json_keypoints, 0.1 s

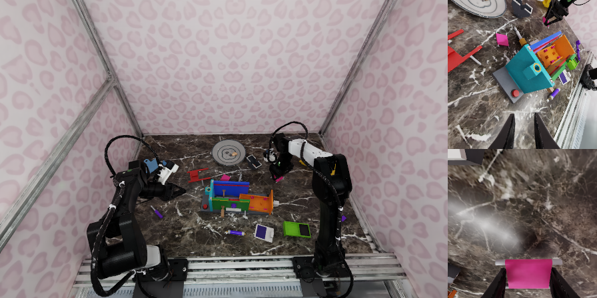R 397 -215 41, -3 2 -100, 55 -84 -3, 42. L 253 233 167, 25 -78 -58, -58 -60 55, 23. Camera -140 64 874, 66 -1 -75, -2 -100 0
{"right": {"points": [400.6, -217.9, 161.1, 380.5, -189.5, 42.2, 414.4, -241.5, 40.2]}, "left": {"points": [223.6, 326.4, 236.6, 240.9, 220.2, 179.2, 265.7, 245.6, 155.5]}}

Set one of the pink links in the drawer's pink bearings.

{"right": {"points": [367.1, -219.5, 222.1, 371.9, -198.4, 103.6, 383.6, -214.6, 102.9]}, "left": {"points": [223.8, 326.5, 236.6, 240.9, 220.1, 179.5, 266.0, 245.7, 155.7]}}
